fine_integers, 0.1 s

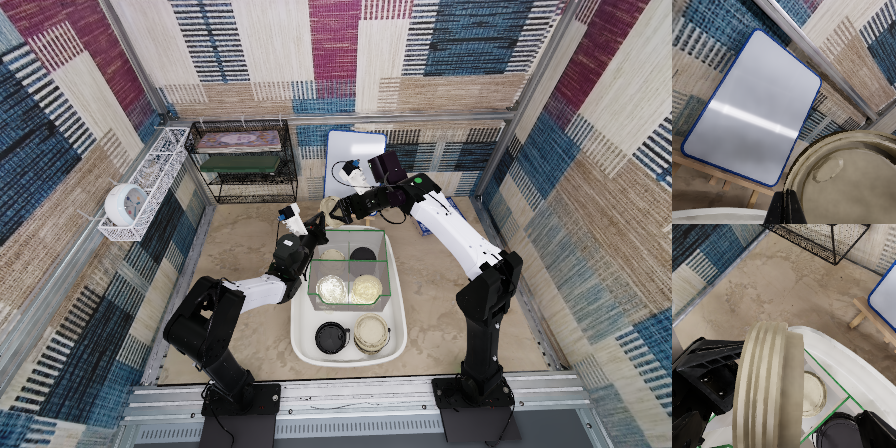R 413 16 300, 34 68 -65, 69 -65 -32, 92. L 430 85 255, 91 -40 7, -36 -69 63, 3. Camera -138 43 891, 64 0 -77, -3 -100 -2
41313,1631,30041,-22868,-7968,-8059,9162,43024,8457,25528,17208,2313,15922,264

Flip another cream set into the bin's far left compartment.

41313,1631,30041,-22868,-7968,-8059,5146,43024,8457,25528,17208,2313,15922,0
